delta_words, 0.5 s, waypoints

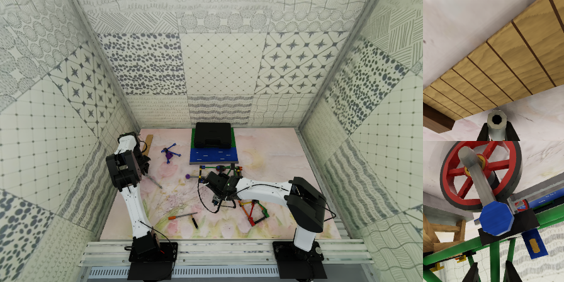R 68 772 401, 10 69 72, -88 -28 39, 25. L -393 860 481, 10 96 -26, 61 15 78, 15. Camera 877, -1 77 64, 100 1 0

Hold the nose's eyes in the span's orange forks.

R right 0 L right 1 near 1 tipnear 1 tipright 1 close 15
